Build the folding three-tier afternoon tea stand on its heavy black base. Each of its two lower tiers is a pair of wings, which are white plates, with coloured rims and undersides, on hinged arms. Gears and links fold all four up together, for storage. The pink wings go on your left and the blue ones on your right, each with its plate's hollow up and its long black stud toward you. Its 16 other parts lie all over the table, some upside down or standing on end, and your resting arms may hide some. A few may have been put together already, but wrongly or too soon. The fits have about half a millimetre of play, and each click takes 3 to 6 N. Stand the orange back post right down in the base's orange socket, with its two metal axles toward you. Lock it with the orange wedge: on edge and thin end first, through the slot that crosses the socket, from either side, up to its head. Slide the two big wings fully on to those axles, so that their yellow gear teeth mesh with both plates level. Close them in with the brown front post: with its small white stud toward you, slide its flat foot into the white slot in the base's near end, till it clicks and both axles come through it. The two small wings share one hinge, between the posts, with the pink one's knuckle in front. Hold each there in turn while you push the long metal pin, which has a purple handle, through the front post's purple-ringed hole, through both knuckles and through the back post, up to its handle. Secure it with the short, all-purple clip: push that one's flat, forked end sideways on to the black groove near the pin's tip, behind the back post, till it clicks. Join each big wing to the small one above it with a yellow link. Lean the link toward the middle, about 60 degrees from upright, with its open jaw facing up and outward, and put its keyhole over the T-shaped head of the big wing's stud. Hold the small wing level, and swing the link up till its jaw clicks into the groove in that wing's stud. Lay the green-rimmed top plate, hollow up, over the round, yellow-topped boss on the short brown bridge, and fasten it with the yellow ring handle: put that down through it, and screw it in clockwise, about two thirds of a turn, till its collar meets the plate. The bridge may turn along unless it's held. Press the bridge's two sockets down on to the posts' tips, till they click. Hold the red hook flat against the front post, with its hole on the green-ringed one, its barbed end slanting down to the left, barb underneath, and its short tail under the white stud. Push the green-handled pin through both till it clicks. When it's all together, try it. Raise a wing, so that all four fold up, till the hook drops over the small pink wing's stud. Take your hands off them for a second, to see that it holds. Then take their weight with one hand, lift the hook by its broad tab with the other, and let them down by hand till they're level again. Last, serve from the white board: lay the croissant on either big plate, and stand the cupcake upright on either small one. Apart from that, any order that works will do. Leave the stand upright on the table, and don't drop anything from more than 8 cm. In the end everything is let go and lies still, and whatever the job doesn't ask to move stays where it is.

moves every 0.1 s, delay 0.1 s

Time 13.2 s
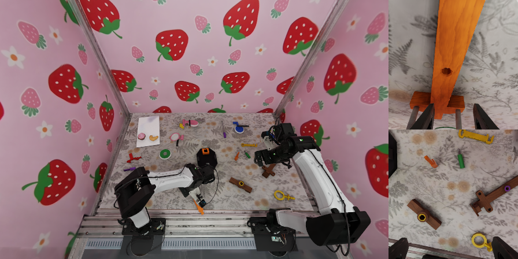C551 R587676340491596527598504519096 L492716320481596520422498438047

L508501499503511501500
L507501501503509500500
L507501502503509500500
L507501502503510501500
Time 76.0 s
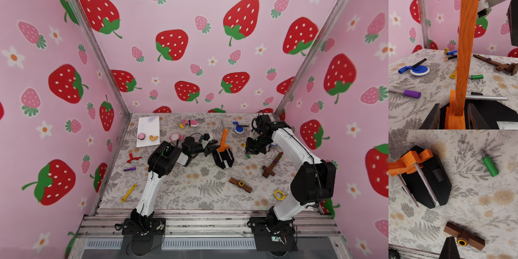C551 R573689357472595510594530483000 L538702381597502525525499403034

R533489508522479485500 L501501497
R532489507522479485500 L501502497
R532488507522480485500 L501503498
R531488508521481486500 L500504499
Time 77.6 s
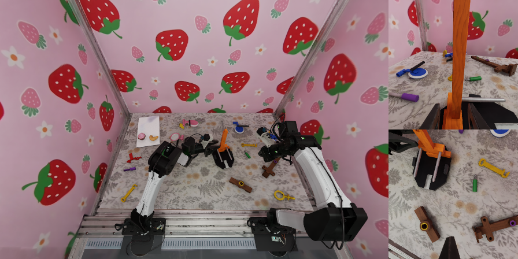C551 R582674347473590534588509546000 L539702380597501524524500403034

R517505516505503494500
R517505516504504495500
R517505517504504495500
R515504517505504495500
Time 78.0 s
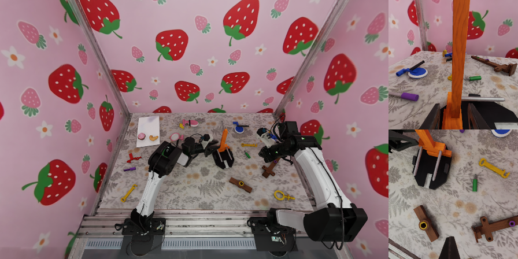C551 R583675347473590534588508547000 L539702380597501524524500403034

R511503515504503495500
R507503512503502496500
R505501508502501498500
R503499505
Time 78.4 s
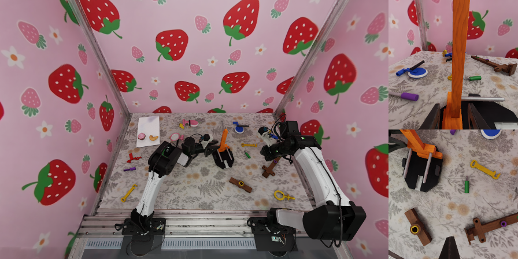C551 R586676350477590538589504545000 L539702380597501524524500403034

R501499501
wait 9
L506499501501500499500
L511499501
L512498501502500498500
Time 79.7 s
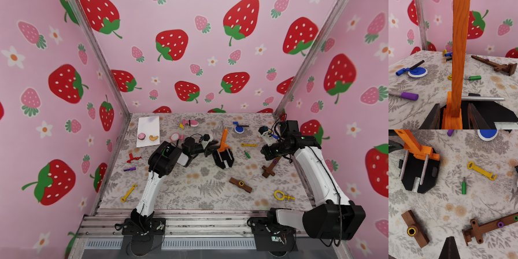C551 R587676351478590539589503545000 L539702380597501524524499403034

L514495502503500498500
L513492505503499498500
L512491507503499497500
L512491507503499498500
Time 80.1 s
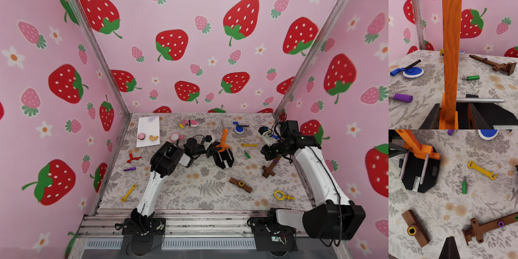C551 R587676351478590538589503545000 L542703379597501522522500403034

L512494506
L511494506
L509494505
L506495505
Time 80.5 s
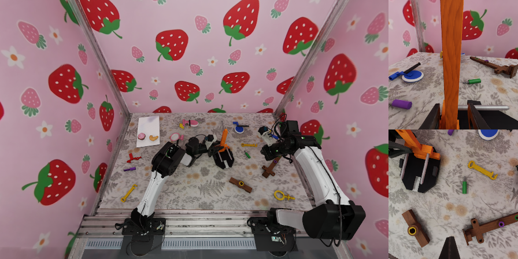C551 R587676351478590538589503545000 L545703380597500522522501403034

L504496504
L504496504
L504495504
L504495504
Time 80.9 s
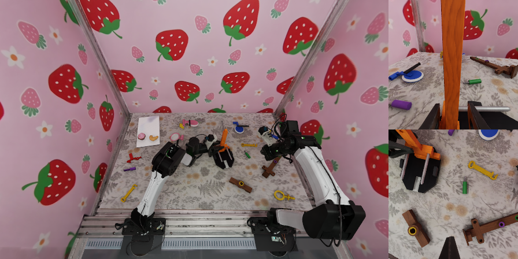C551 R587676351478590538589503545000 L545703380597500523523500403034

L503495503
L502497502
hold
hold
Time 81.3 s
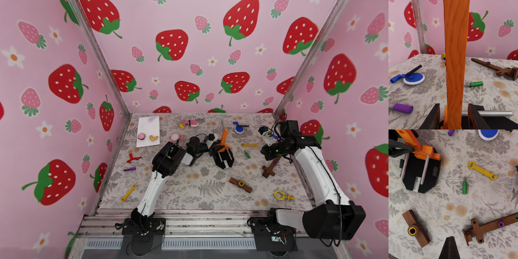C551 R587676351478590538589503545000 L546702381597499523523501403034

hold
hold
L500500500500500500466
L500500500500500500466
L500500500500500500487
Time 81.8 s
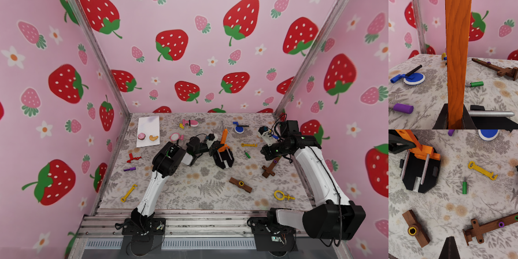C551 R587676351478590538589503545000 L546702381597499523523501403013

L500500500500500500489
L500500500500500500489
L500500500500500500489
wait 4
L494501500
L488501500500502500490
L483502498500503500490
L479502496500504500490
L474502495500505500490
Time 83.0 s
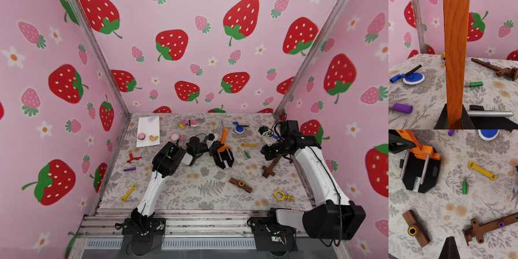C551 R587676351478590538589503545000 L545702381597499523523501403012

L469502494500506501490
L467502493500507501490
L466502493499507502490
L466502493499506502490
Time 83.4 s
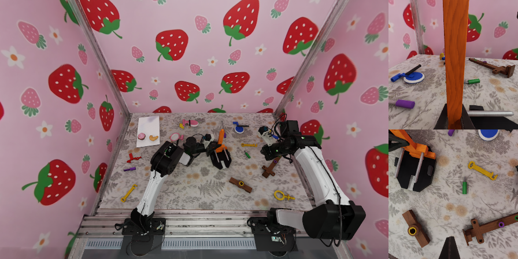C551 R587676351478590538589503545000 L541702380598498520520501402012

L467503493499506502490
L467502493499506502490
L467502492499507502490
L473502493499506502490
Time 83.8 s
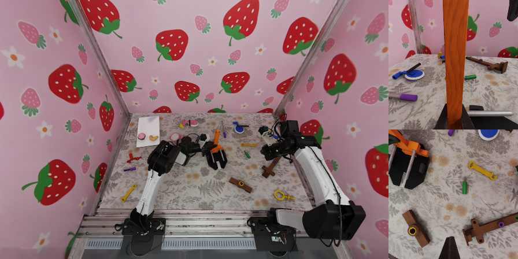C551 R587676351478590538589503545000 L535702379599498516516501401012

L474502493499506502490
L475502493499505502490
L475502492499505502490
L477502492499504502490
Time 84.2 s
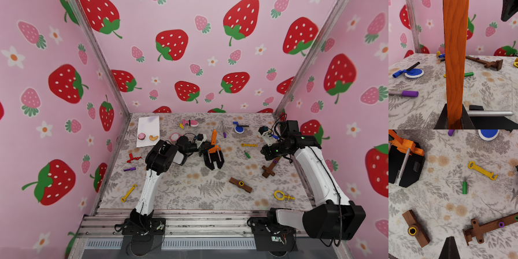C551 R587676351478590538589503545000 L531702379599498513513501401012

L478502492499505501490
L478502492499505501490
L477502492499505501490
L476502492499505502490
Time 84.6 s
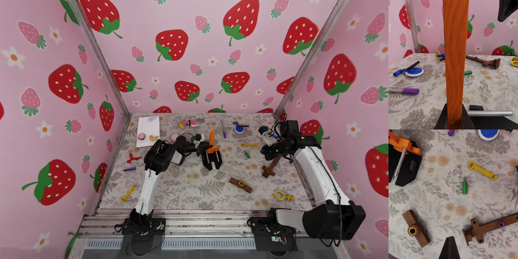C551 R587676351478590538589503545000 L528702379599498512512501401012

L479502493499505502490
L482502493499504502490
L484502493499503502490
L485502494499503502490
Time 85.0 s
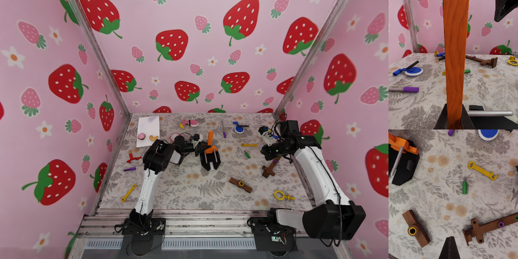C551 R587676351478590538589503545000 L526702378599498510510501401012

L485502494499503502490
L486502494499503501490
L488502494499503501490
L493502495499503501490
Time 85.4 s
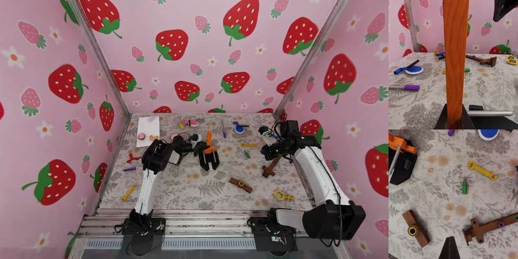C551 R587676351478590538589503545000 L524702378600498510510501400012

L498501496
L501501496
L502501497
L502501497
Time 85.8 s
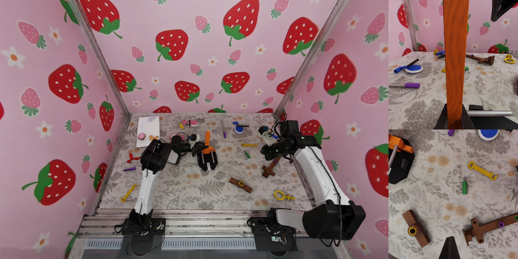C551 R587676351478590538589503545000 L522702378600499509509501400012

L502501497
L502501497
L502501497
L501501497
L501501497
L501501497
L501501497
L501501499500501500523
L500501500500500500523
L501500502500500500519
L502494510502495498500
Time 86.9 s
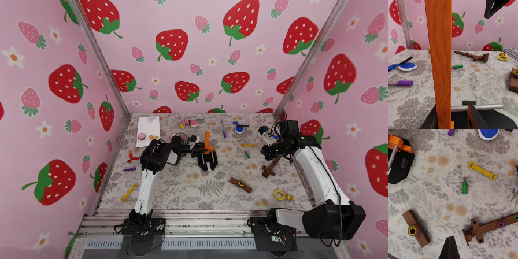C551 R587676351478590538589503545000 L521703375600500504504499400034

L496494511501495498500
L489494511501494498500
L483494511501494499500
L480492512502494498500
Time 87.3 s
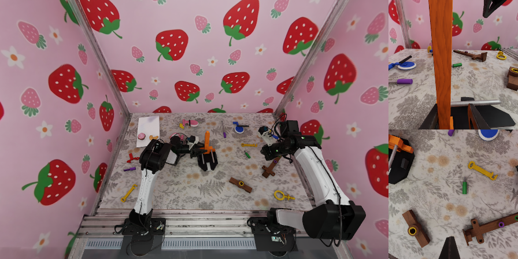C551 R587676351478590538589503545000 L519704374600501503503499400034

L484489515502491499500
L487485519502487500500
L489481526502482502500
L489478534502477503500
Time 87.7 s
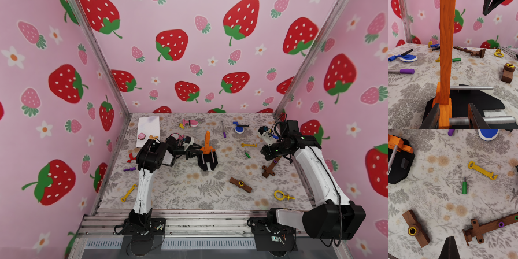C551 R587676351478590538589503545000 L513706373600503504504495400034

L487480543501471505500
L485485548500467507500
L485490550499465508500
L485492552498464509500
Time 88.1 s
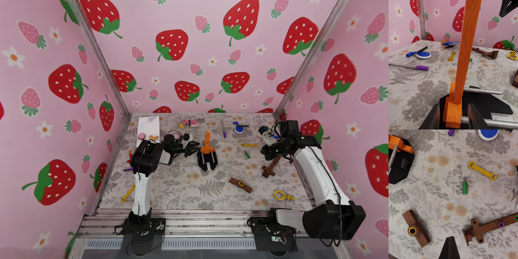C551 R587676351478590538589503545000 L510702378598508520520493402034

L484494552498463509500
L484494552498463509500
L483493552499462510500
L484492551499463510500
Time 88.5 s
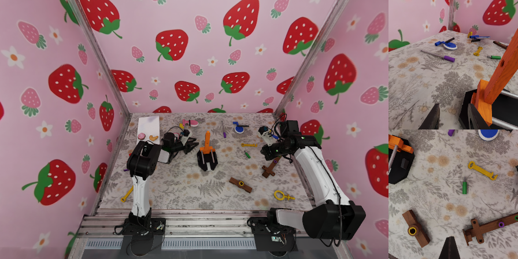C551 R587676351478590538589503545000 L505704388588520543546490412034

L484488551501463510500
L483483553502463509500
L481480554503462509500
L481478553503462509500
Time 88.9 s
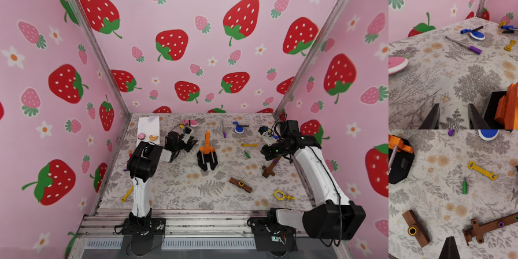C551 R587676351478590538589503545000 L503709396572534561567492426034

L480477552502461508500
L479478550502461508500
L477481548502461508500
L477487546501461508500
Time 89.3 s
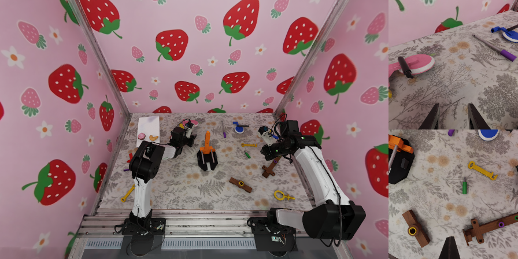C551 R587676351478590538589503545000 L501707405551543575583498445034

L477495544500461509500
L478502539498462509500
L480502530499468507500
L481499525501471506500
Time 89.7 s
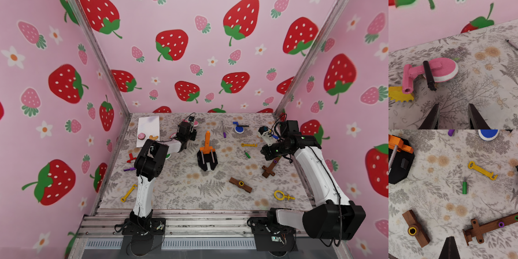C551 R587676351478590538589503545000 L499708415527550582594505466034

L483496523503473505500
L486493524504475504500
L489492521505477503500
L490491519506479503500
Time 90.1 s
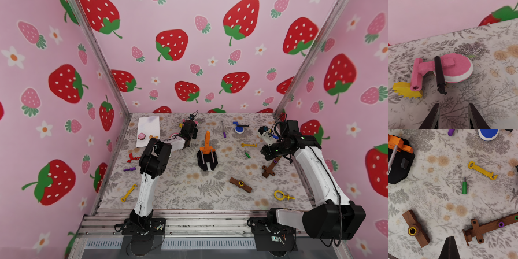C551 R587676351478590538589503545000 L496711419512555583597509480034

L490491519506479503500
L492491519506480503500
L492490518507481503500
L492488514507483502500
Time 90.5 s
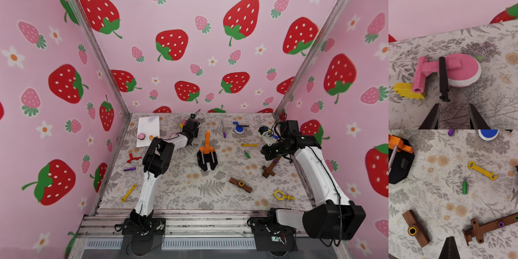C551 R587676351478590538589503545000 L496712422503557582598512488034

L492487512508485501500
L493486511509487501500
L494484512509488500500
L495484512510488500500
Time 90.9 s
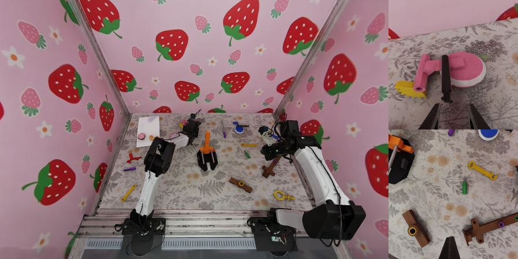C551 R587676351478590538589503545000 L495713422499559581599514491034

L496484512510488500500
L495485510509489500500
L493486508508491501500
L491489506506493501500
